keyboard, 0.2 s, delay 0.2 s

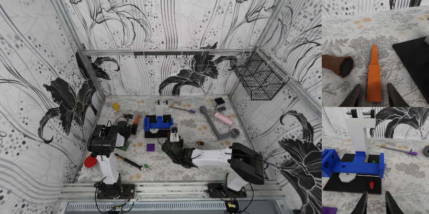R 66 755 409, -8 35 93, 100 1 8, 29. L -205 867 559, 24 48 84, 96 1 -28, 39. Camera 895, 0 77 64, 100 1 0

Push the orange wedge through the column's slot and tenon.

R> x1 L> x4
